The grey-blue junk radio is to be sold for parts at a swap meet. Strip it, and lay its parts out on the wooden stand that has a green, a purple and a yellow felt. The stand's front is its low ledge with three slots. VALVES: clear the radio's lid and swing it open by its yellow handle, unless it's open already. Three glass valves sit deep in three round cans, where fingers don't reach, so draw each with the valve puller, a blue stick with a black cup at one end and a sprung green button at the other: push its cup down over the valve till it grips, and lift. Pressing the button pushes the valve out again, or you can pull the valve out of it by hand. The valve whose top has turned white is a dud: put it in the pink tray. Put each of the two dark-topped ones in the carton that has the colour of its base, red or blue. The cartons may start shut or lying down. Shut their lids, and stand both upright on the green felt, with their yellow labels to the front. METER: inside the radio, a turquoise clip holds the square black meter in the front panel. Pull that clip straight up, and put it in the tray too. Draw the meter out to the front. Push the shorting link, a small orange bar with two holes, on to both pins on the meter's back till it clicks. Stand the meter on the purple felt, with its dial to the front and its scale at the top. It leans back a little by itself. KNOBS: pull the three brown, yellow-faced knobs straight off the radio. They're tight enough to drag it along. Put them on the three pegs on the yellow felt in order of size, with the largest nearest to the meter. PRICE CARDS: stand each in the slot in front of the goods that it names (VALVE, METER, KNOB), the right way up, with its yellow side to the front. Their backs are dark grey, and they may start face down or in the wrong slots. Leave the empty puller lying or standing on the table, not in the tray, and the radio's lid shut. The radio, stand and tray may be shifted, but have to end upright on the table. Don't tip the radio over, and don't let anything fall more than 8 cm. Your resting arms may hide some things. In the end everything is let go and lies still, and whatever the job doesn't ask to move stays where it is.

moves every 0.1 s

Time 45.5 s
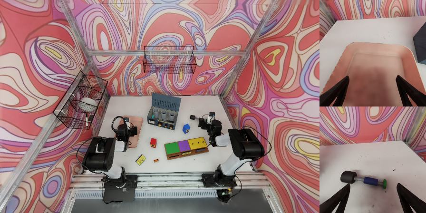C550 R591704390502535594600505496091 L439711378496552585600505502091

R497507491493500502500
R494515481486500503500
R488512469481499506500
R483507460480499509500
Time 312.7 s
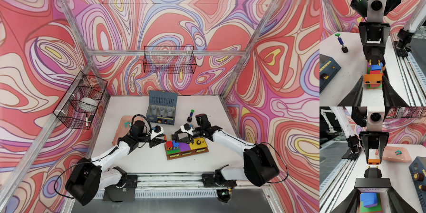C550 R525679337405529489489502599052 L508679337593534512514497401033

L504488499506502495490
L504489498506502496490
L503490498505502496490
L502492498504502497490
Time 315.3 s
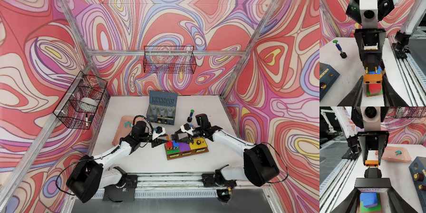C550 R525679337405529489489502599052 L511677336595529509509501400033

L501496503
L500499502
hold
hold
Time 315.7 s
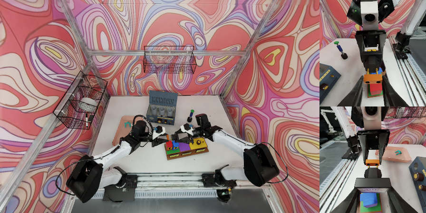C550 R525679337405529489489502599052 L512676336595528510510502401033

hold
L501501501
L503501500
L505501500
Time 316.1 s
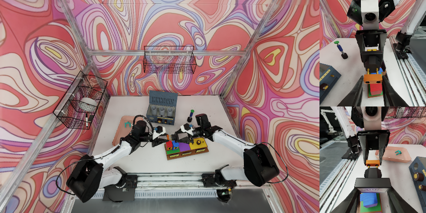C550 R525679337405529489489502599052 L512676336595529510510503401033

L506500501
R498498498501499501490 L508499502
R496496497501498501490 L509499501500500499490
R497496497 L510499499
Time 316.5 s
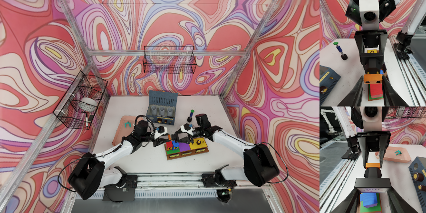C550 R525679337405529489489501599052 L515676337595529511510504401033

R497496498 L510499499500501498490
R497496498 L507498499
R498496498 L504498499
R497495498501498502490 L503497498
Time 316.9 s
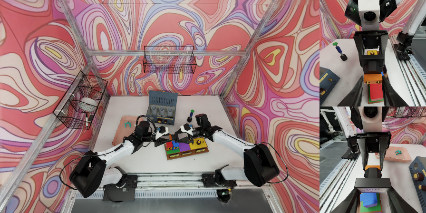C550 R525679337405530489489502599052 L516677337595528511510503401033

R497495498501498502490 L503497498
R497496498 L503498498
R498496498 L503497498
R498496498 L503497498
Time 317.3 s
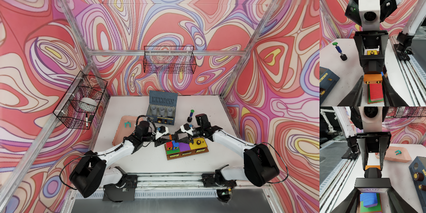C550 R525679337405530489489502599052 L516677337595528511510503401033

R498496498 L503497498
R500498500501499501490 L501498499500500499490
R501500501500500500490 L499499500
L500499500500500500516
L500499500500500500516
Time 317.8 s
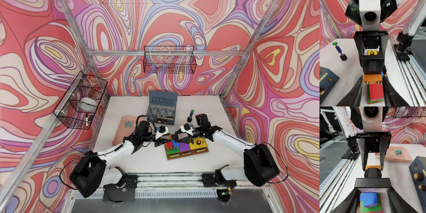C550 R525679337405530489489502599052 L516676337595528510510502401041

L500499500500500500513
L498501501
L498502501
L498502501
L486502495498502501500
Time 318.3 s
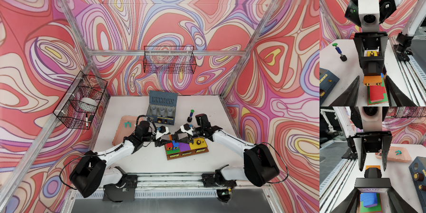C550 R525679337405530489489501599052 L516676337596528510510503401048

L474502490497504502500
R507502499497501498490 L464497494499504500500
R512504497494501497490 L460493498502503499500
R515506498491506491490 L465499512500502498494
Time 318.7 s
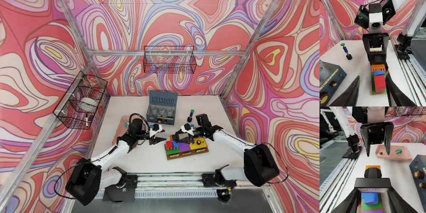C550 R527679337406531489490504599052 L506672340596526513512506401047

R515507499489510486490 L470505524498502498494
R516504499486516478490 L470506543497500497489
R518502501483521472490 L468505556496498496492
R519501503483526469490 L465503563497497496489
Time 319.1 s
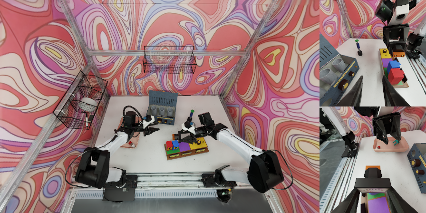C550 R530676337411545496503514599052 L496674358595524520520503402034

R519503502483528468490 L464502565499497495492
R520508504485532470490 L464502565500497495488
R521510508488535472490 L464503564500496495492
R523513511491539474490 L464502564499496495489
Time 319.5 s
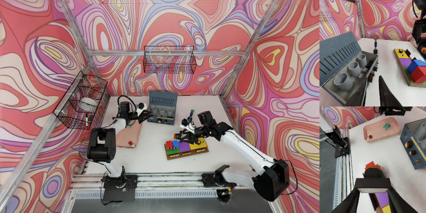C550 R533675336425566509531522593052 L484675384594521529529502404019

R525512513494543475490 L464500565499496494492
R526512516499547479490 L465499566499496493491
R527511518504550483490 L465500564497495493495
R526511521510552489490 L471501561497496494500
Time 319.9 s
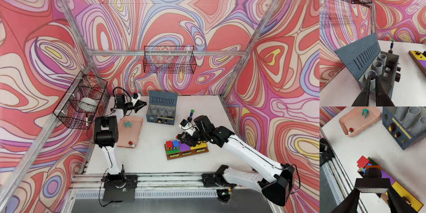C550 R536677335444578526560517578052 L474675406592516536536503407008

R526516521514554493490 L476501559497497494500
R524523522518553500490 L492502555498499496493
R521522523523553506490 L505505552497500497493
R518523521525548510490 L512506542496501498500
